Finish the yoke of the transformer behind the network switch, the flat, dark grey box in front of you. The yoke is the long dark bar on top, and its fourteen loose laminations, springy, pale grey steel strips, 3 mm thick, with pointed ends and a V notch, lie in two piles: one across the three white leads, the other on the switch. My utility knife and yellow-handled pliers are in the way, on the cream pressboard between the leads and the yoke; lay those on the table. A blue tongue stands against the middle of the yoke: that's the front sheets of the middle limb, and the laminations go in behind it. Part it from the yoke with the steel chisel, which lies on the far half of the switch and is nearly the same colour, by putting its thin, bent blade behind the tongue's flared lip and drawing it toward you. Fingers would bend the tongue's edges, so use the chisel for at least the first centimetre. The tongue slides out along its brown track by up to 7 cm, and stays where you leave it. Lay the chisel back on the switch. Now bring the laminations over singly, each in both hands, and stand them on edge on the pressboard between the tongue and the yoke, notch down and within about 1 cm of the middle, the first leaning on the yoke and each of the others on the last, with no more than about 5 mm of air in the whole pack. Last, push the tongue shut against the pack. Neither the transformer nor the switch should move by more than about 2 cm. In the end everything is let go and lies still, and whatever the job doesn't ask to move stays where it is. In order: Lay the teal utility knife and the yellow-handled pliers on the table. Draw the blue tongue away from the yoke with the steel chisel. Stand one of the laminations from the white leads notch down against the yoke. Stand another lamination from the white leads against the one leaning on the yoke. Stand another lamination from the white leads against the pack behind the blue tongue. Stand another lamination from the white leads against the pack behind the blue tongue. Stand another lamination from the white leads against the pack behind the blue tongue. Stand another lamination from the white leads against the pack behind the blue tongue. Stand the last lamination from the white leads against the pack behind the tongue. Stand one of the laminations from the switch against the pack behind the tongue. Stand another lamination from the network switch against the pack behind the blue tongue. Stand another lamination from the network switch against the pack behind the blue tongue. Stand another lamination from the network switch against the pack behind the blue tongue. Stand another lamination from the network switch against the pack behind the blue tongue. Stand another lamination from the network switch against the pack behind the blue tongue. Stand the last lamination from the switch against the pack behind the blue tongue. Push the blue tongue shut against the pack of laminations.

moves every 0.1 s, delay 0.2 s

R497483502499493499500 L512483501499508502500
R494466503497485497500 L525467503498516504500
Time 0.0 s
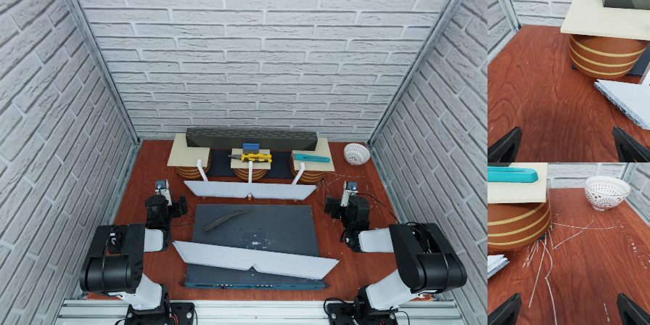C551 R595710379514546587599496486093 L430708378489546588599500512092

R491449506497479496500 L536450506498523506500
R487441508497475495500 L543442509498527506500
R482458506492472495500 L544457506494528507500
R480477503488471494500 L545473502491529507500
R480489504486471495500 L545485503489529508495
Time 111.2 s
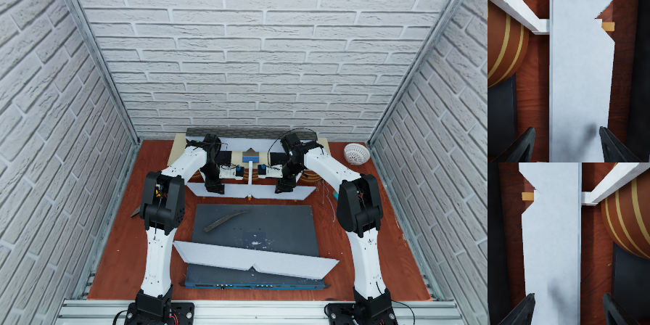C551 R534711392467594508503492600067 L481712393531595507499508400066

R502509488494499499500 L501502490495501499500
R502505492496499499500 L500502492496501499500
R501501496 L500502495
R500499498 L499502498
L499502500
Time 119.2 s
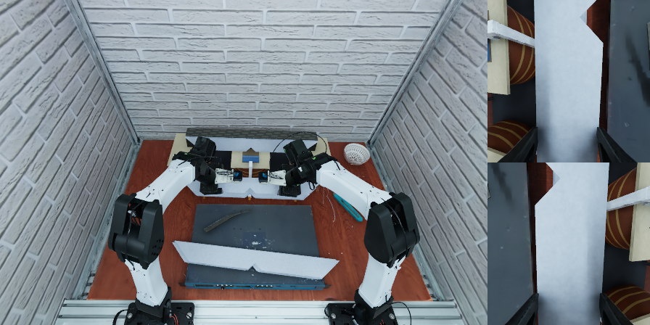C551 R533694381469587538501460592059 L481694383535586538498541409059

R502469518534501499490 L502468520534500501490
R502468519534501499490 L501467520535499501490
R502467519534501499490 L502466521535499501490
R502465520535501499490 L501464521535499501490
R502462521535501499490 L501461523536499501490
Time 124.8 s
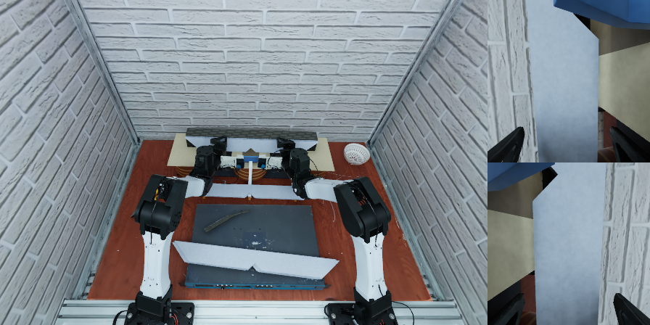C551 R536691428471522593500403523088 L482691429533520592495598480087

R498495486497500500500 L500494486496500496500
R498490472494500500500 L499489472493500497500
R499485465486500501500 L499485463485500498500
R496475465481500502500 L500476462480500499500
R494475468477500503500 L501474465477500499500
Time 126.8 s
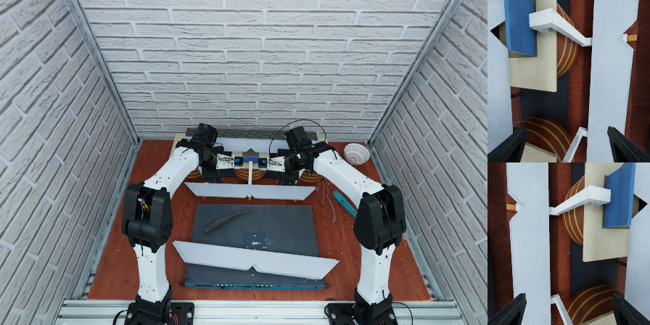C551 R533694395469590532502467594077 L481694398531590532498534406076

R502538483472498502494 L502534478472500498494
R501526481479498501500 L500522478479500498500
R499519481484497501500 L500515479484500498500
R499515482488498501500 L502511480488501497500
R498515487490498502500 L503512484490501497500
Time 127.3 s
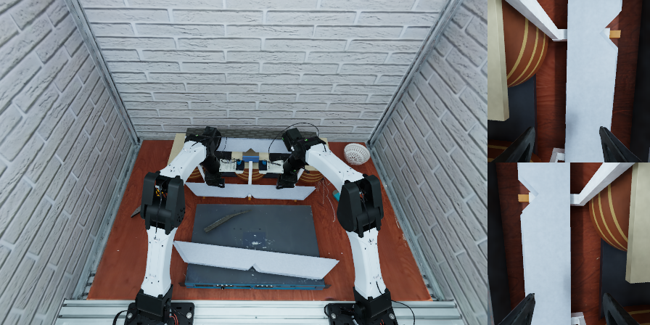C551 R535706394468594510504491600067 L481707396530595509498510401066

R499518487490498501500 L503514485490500497500
R499520488491498501500 L502514486491500498500
R499519488491498501500 L502513486491500498500
R499518488492497501500 L502513486492501498500
R499520488491497500500 L502514486491501497500
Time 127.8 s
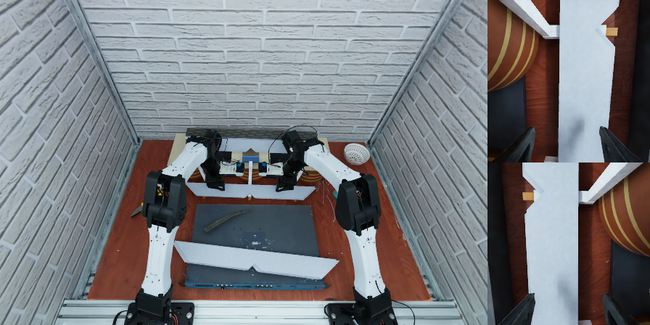C551 R534709394467594507503494600067 L481710395530595506499507400066

R500519487491498500500 L502513486492501497500
R500517487491498500500 L501510486492501497500
R500512488493498500500 L501507485492501498500
R500509488493498501500 L501506485492501498500
R500509488493498501500 L502506485492501498500
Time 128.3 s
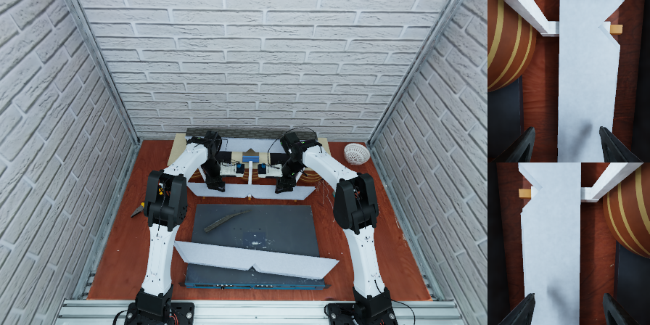C551 R534711394467594505503495600067 L482712395530595505499506400066

R500509487493498500500 L502505485493501498500
R501509487493498500500 L501504487494501498500
R501508489494499500500 L500503489495501499500
R501505492496499500500 L500502491496500499500
R501502496 L499502495
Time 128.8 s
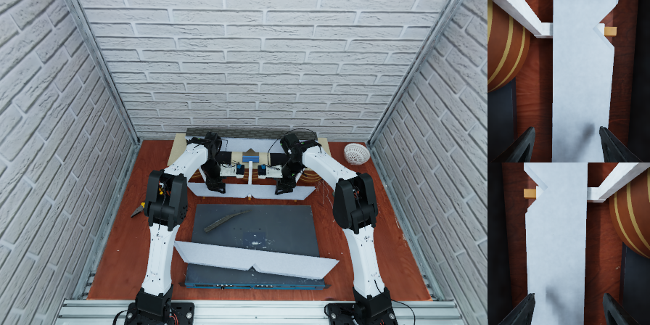C551 R534713392467594501502499600067 L482713393532595501499502400066

R501501498 L499501497
hold
hold
hold
R500499502
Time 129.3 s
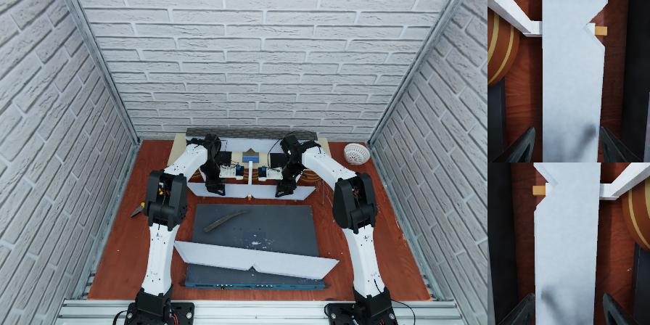C551 R534714390467594499501502600067 L482714392533594499499499400066

R500499502
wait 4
R500502501500500499500 L500502501
R500504501 L500504500500501501500
R500507500499500499500 L500506500499501501500
R500509500498500499500 L500507501
R500507500 L500508500
R500504501 L500507500
L500507500
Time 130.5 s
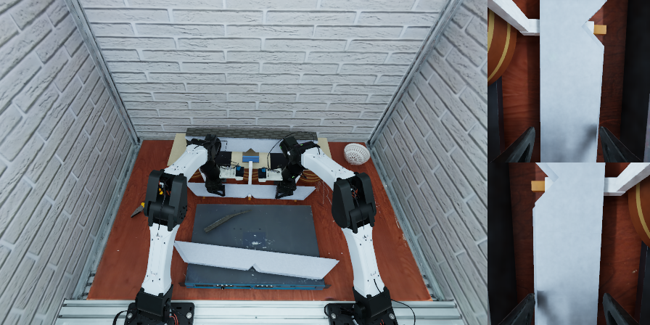C551 R534717390468595496501504600067 L482714391533594498499498400066

R500498502 L500506501
R500498502 L500506501
R500498502 L500506501
R500498502 L500506501
R500498501 L500504501
hold
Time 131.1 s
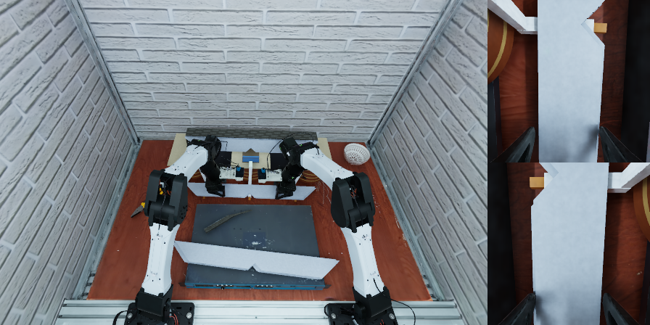C551 R534717390468595496501504600067 L482716391532595497498498400066

hold
hold
hold
R500500500500500500476 L500499501500500501476
R500499500500500500476 L500499501500500501476
R500500500500500500484 L500499501500500501484
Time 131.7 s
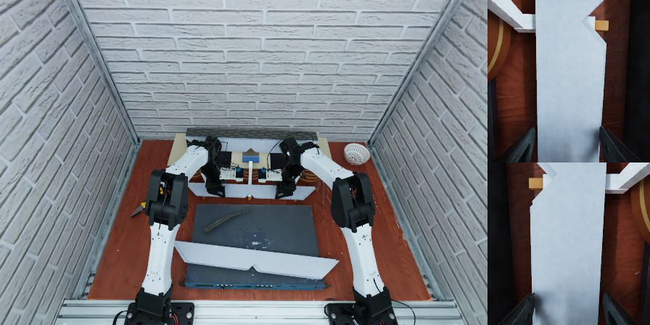C551 R534717390468595496501504600059 L482716391532595497498498400059

R500500500500500500484 L500499501500500501484
R500500500500500500484 L500499500500500500484
R500488497 L500487497
R499476494 L500475494
R499467486 L499466486
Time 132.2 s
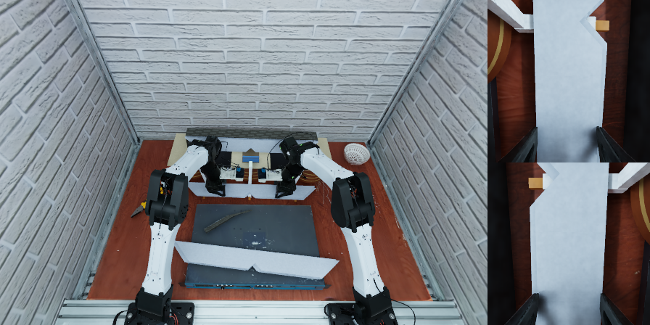C551 R534716390468595496501504600059 L482716391532595497498497400059

R500461479 L499459478
R502465481 L498463480
R502470485 L498469484
R502480491 L498480490
R502489492 L498488491
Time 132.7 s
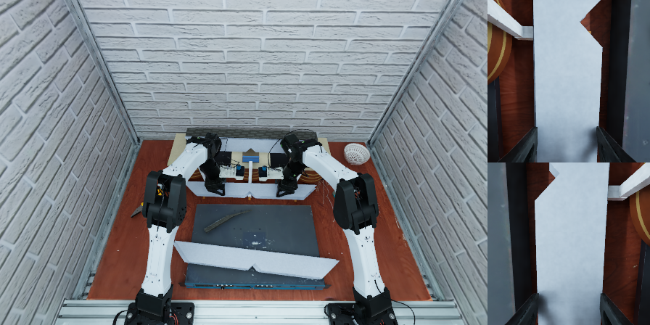C551 R534708387467594496501504600059 L482708388532595497498498400059

R501491492 L498490492
R501491494 L498489493
R501490497 L498489495
R501492499 L498489498
R501497501 L499494499
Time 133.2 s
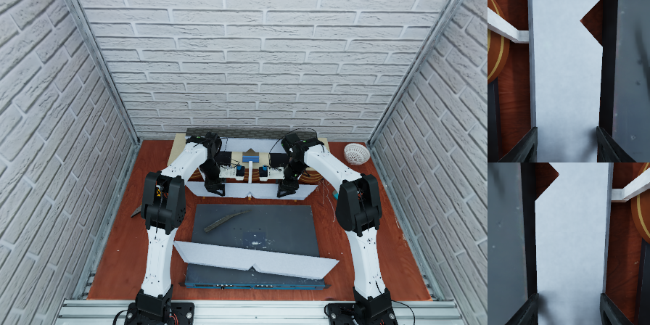C551 R535706385467594496501505600059 L482706386532595496498497400059

R501501501
R501504501
R501504502
R501504502
R501503502 L499502501
R501503501 L499502501
R500503501
R500503501
R500503501
R501503502
R500492501508501499490 L500491500507500500490
R500480500516502499490 L500479500515501500490
R501470501523502499490 L500470501522501500490
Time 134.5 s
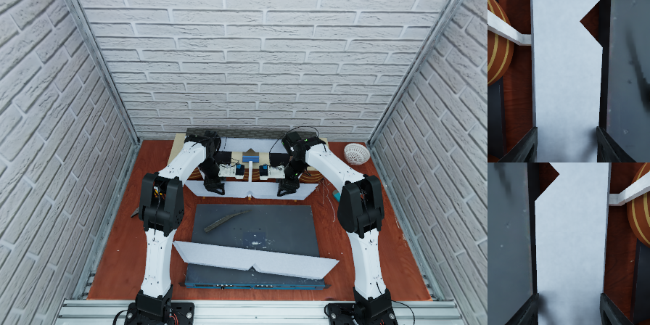C551 R534706384468595497501503600059 L482706385533595498498498400059

R501457507529502499490 L501460508529501500490
R501457514532501499490 L502462515532500500490
R501466515532501499490 L503469516532500500490
R502474516531501498490 L503476516531499500490
R502475516531501498490 L504477517531499500490
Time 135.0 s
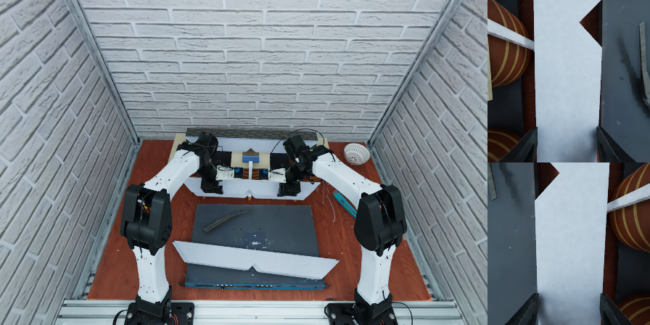C551 R534696381468592522502478597059 L481695383534592521497524403059

R502471518533501498490 L503474519532499500490
R502467519534501498490 L503470520534499500490
R502464520535501498490 L503468521534499500490
R502463520535501498490 L503466521535499500490
R502461521536501498490 L503465523535499500490
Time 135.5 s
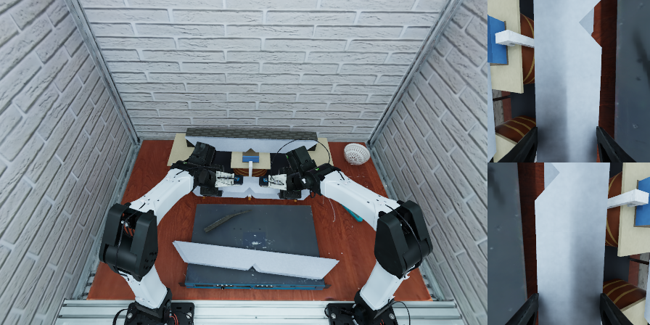C551 R534693381469582548502450587059 L481691383534581548497551414059

R502460521536501498490 L503464523535499499490
R503457523536501498490 L502461524536499499490
R503455524537501498490 L502459525536498499490
R503452528537501498490 L502455529536498499490
R503449530537501498490 L503452532537498499490
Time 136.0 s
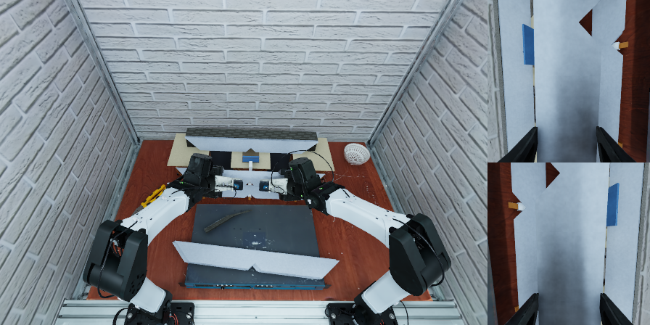C551 R534687385469562572502425566059 L482686386535561571497576435059

R503448539535501497490 L503452540535498499490
R503450546533501497490 L503454547532498499490
R503457546528501498490 L503461547527499499490
R501466549522500499490 L502469550521499499490
R501467551518500499490 L502471552517499499490
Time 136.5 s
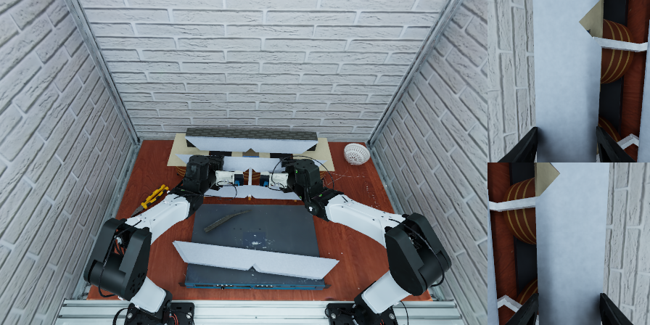C551 R535678397471537588501408539059 L482677399535536587498593462059

R501469555515499499490 L502473555514499499490
R501473540512499499490 L502477541512499499490
R500482538510498499490 L502487538509500499490
R500490538509498499490 L502494540508500499490
R500493544508499500490 L502497545508500499490
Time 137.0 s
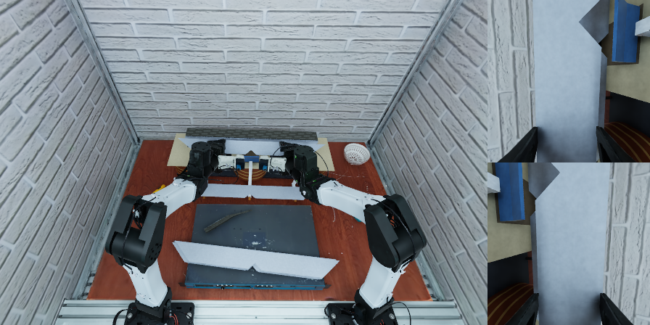C551 R535676412472531591501405532059 L483674413534530589498595469059

R501506535508499500490 L502510536507500499490
R500511524508499500490 L502515525507500499490
R499510517508498500490 L502514518508500499490
R500507514508498500490 L501511515508500499490
R500503512509498500490 L501507513508500499490
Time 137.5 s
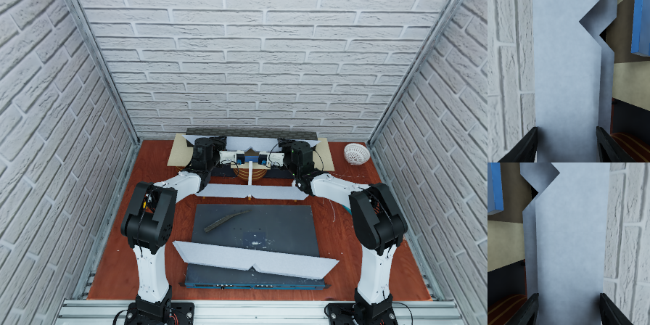C551 R535684422472531591501406533059 L483683424534530589498595469059

R500501510509499500490 L501505511508500499490
R500502509508499500490 L501505510507500499490
R500502508507499500490 L501506508506500499490
R501499507507499499490 L501503507506500499490
R501498507506499499490 L501503507506500499490
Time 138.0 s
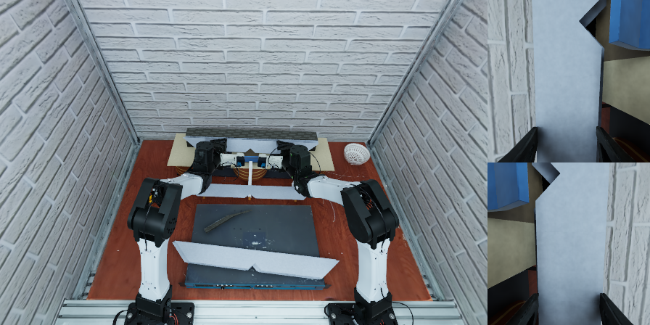C551 R535690424471529591501405531059 L483688426533528590498596471059

R501498507506499499490 L501503508506500499490
R501501508506499499490 L502505509505500499490
R501502509506499499490 L502506509505500499490
R501499508506499500490 L501503508505500499490
R500496507505499500490 L501500507505500499490
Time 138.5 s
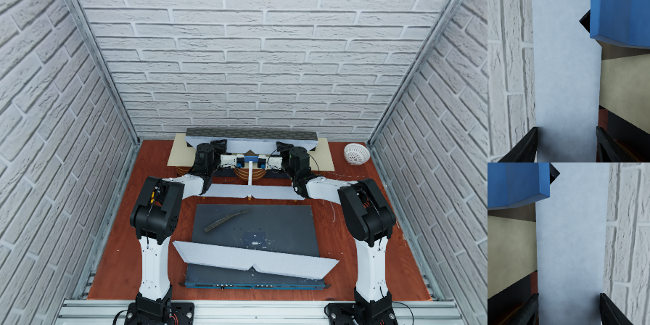C551 R535692425472528592501405530059 L483690427533527590498596472059

R500496506505499500490 L501500506504500499490
R500496506505499500490 L501500506504500499490
R500496506505499500490 L501500506504500499490
R500496506505499500490 L501500506504500499490
R500496505504499500490 L501500505503500499490
R500496504 L501499504
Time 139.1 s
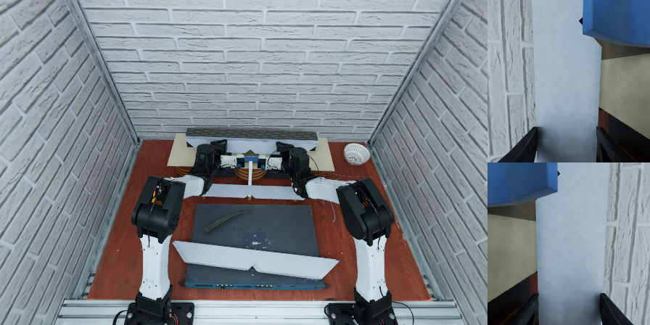C551 R535692426471526592500404527059 L483690428534525591499597474059

R500497503 L501499502
R500497502
R499497501
R499497501
R499497501
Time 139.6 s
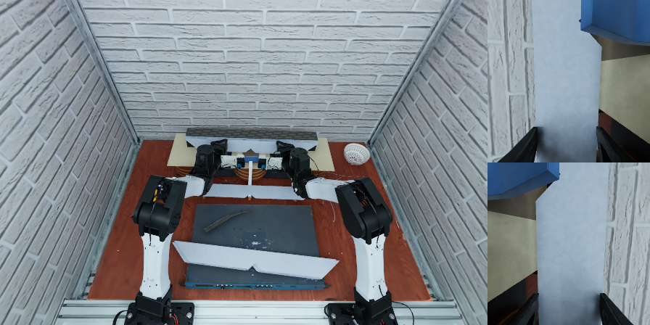C551 R535692427471525592500403526059 L483690428534523591499597476059

R499497500
R500497500
R499498500
R499497500
R500497500
R500498500
R499498500
R500498500
R500498500500500500530 L500500500500500500530
R500498500500500500530 L500500500500500500530
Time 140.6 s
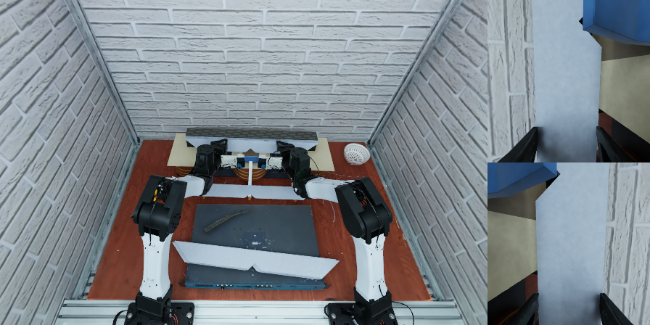C551 R535691427471525592500403526059 L483690428534523591499597476059

R499498500500500500522 L500499500500500500522
L501498500
L501498500
L501497500
R499496485497500500500 L501493487498500500500
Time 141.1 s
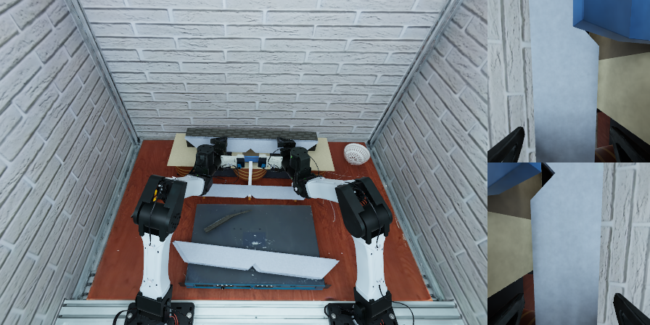C551 R536691427471524593500403526087 L483691428534525591498597475087

R499492472494500500500 L500488473496500500500
R500488464487500500500 L500484465488500500500
R498481463481500502500 L500476463483501500500
R495481465477499503500 L502472466479501499500
R497492465473500502500 L504482465475501499500
R497505465470500502500 L505494464472501499500
R497513462467499502500 L506504460469501499500
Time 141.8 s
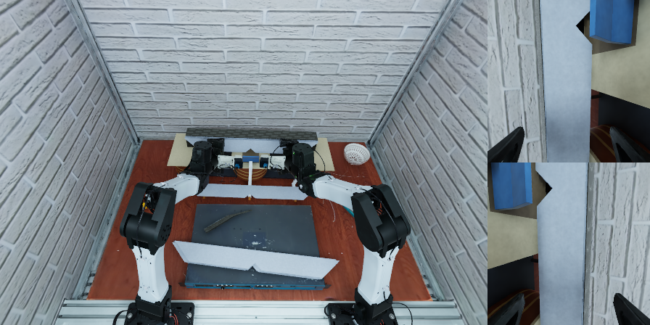C551 R537682417472542586501410544087 L480684418531543585497590456087

R496518459466498502500 L505510458468501499500
R496518458466498502500 L506510457468502498500
R496517456467499502500 L505509456469502498500
R495516456468499503500 L506508455469502497500
R495519455467499503500 L506511455469502498500
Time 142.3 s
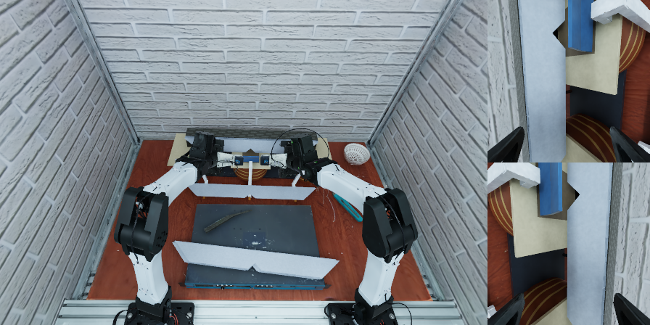C551 R537685407472568568502430571087 L480686409530569566497570428087

R495523455466499502500 L506515455468502498500
R495530456465498502500 L505523456466501498500
R496538457464498501500 L505530456465501498500
R497546458462498501491 L504535457464501498490
R499546461462499501491 L505536459465501498490
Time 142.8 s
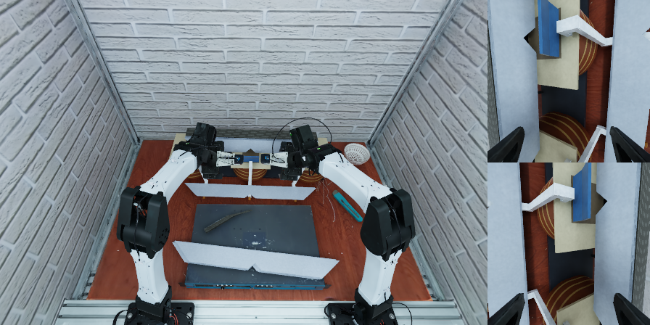C551 R535688398469585544503455589086 L481689399530586541497544410086

R499549468466499502482 L505539467468500498482
R501548474469499502487 L504540474472499498488
R501545478473499502493 L502537479475499497493
R500535481478499502500 L502527482480499497500
R499528482484499502500 L502520484486499497500
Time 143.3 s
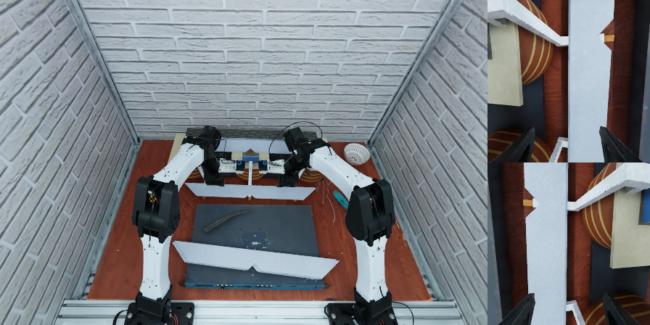C551 R535703393469594516502484599067 L481704394530595514497515401066

R498523482487499502500 L503514485490499497500
R498520484490499502500 L504512486492499496500
R499522485490499501500 L504515486492499497500
R500524485490499501500 L503518485491499497500
R500526485490499500500 L503519486491500497500
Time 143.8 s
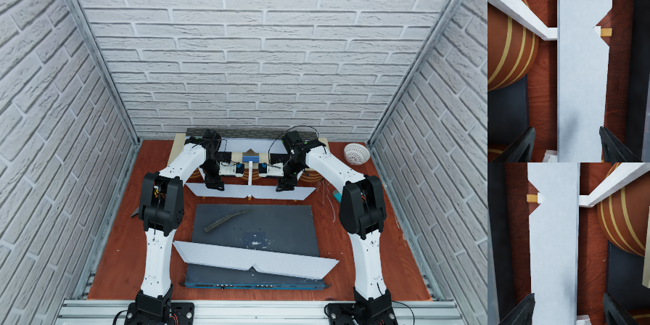C551 R534707392467594511502489599067 L481708394530595509497511401066

R501527485490499500500 L503518486492500497500
R501526485490499500500 L502517487492500497500
R501523484490499500500 L502514487492500498500
R501520484490499501500 L502511487493500497500
R501518484491499501500 L503509487493500497500
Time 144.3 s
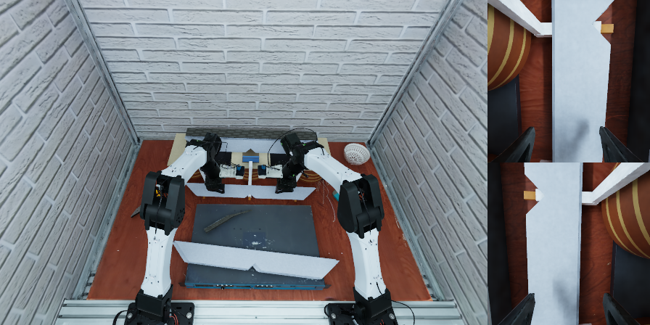C551 R534710393468594510502490600067 L481712393530595507498508400066

R501517484491499501500 L503506488494500497500
R501517483491499500500 L503506487494500497500
R501515483491499500500 L503506487494500498500
R502514485492499500500 L502505488494500498500
R502510488494500500500 L501503492496499499500
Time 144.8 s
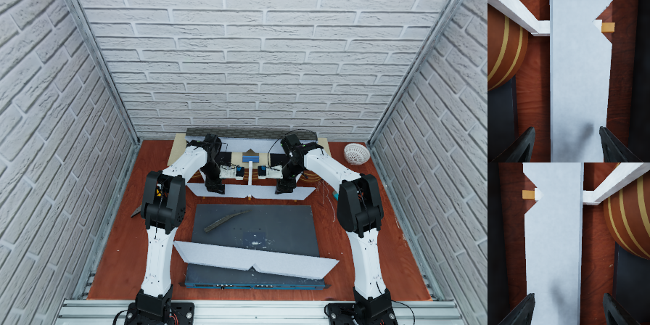C551 R534712392467594508502492600067 L482713392531595506498507400066

R501505493496500500500 L501502494497499499500
R500500497 L500502495
L499500497
R500498502
R500498502
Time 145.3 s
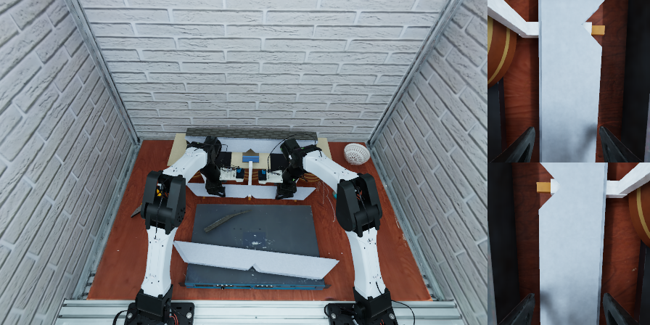C551 R534715388467594502501499600067 L482714390533594502498503400066

R500497503
R500497503
R499497503
R499498502
hold
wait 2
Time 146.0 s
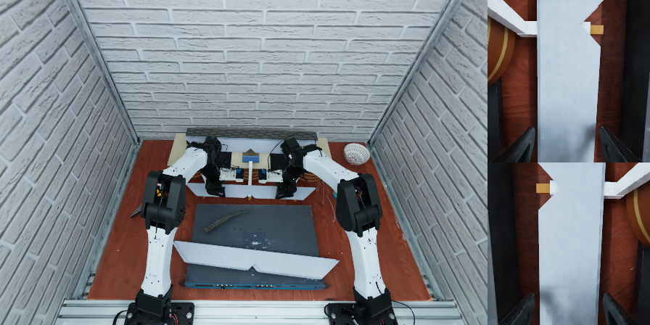C551 R534714389467594502502498600067 L482715390533595502499502400066

R500503500 L500502500
R500505500499500499500 L500505500500501501500
R501508500 L500507500499501501500
R501510499498500499500 L500508502
R501508499 L500508502
R500505499 L500508502
R500503500 L500508502
L500508502
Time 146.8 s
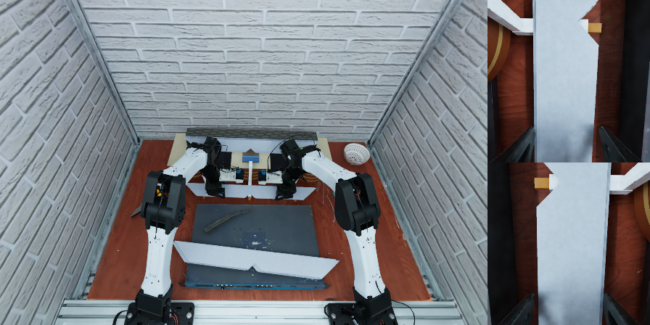C551 R534717388467595500502500600067 L482715390532595501499502400066

L500508502
L500507502
L500504501
hold
hold
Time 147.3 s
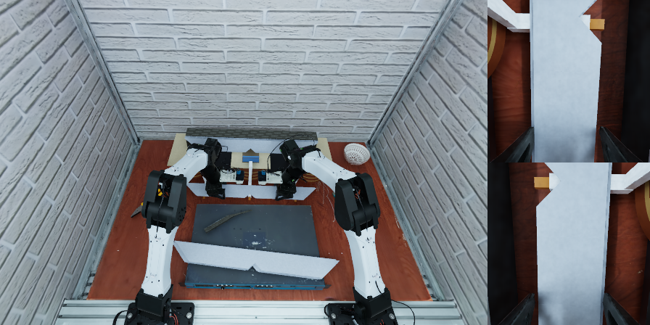C551 R534717388467595500502500600067 L482717390532595500499501400066

hold
hold
hold
hold
R501501499 L500499500499500501476
R501502499 L500499500499500501476
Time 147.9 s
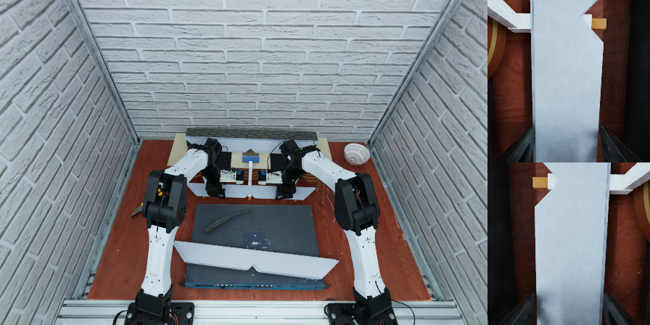C551 R534717389467594501502500600067 L482717390532595501498502400066

R501502499499500499493 L500499500499500500484
R501502498499500499493 L500499500499500500484
R501501498 L500499500499500500484
hold
hold
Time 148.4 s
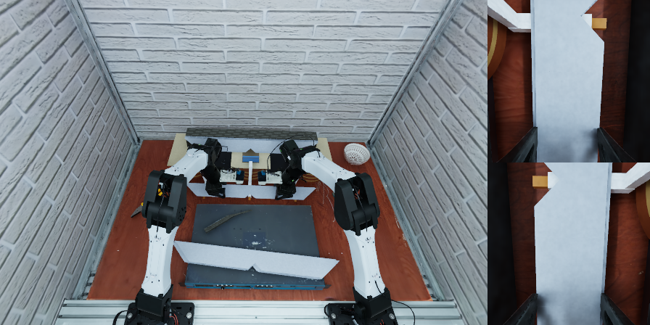C551 R534717389467595500502500600061 L482717390532595501498501400059

hold
R501502499
R501503499
R501503499
R501503499
R501503499499500499482
R501503499499500499482
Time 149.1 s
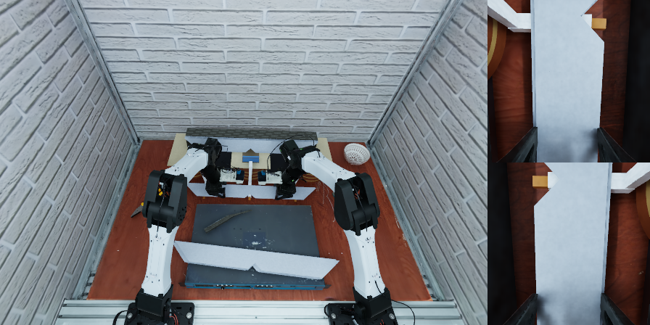C551 R534717389467595500502500600061 L482717390532595500498501400059

R501503499499500499484
R501503499499500499484
R502503500499500499484
R502490497 L500487497
R501477493 L500475494
R501467485 L500465486
R501459480 L499459479
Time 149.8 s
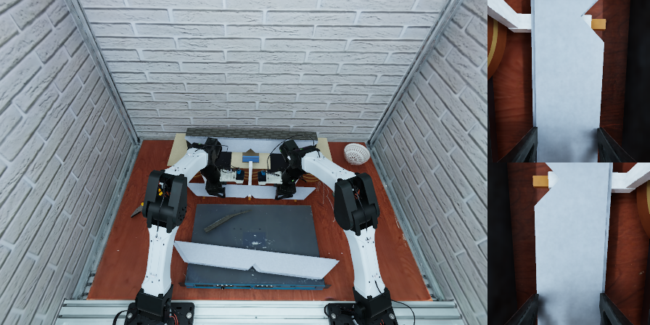C551 R534717388468595499502501600059 L482716390532595499498500400059

R502462483 L499462482
R503464489503501500490 L499467488504500500490
R504473494503501500490 L500477494504500500490
R504482496 L500486496503500500490
R504484496 L500487496503500500490
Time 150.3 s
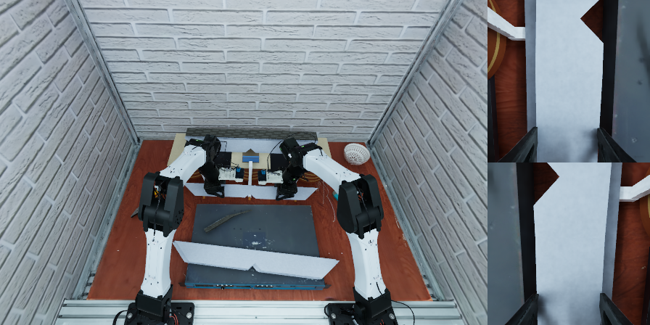C551 R534711384468595498501503600059 L482709385532595498498498400059

R503484497 L500487497503500501490
R503484497 L500487498504501500490
R501486499 L500489501504501500490
R501492500 L500494501
L500499502
